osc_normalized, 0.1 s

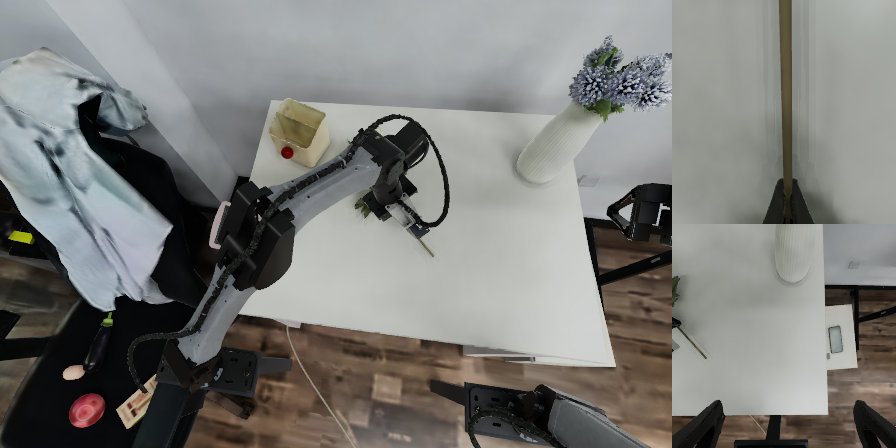R 273 -357 314, 48 0 -88, -2 -100 -1, 93. L 382 -48 31, 1 -25 -97, -64 74 -21, 5. Camera 52 -2 716, 38 12 -92, 13 -99 -7

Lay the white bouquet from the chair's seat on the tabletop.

[0.000, 0.000, 0.000, 0.000, 0.000, 0.000, -1.00, 0.000, -0.002, 0.004, 0.000, 0.000, 0.000, 0.94]
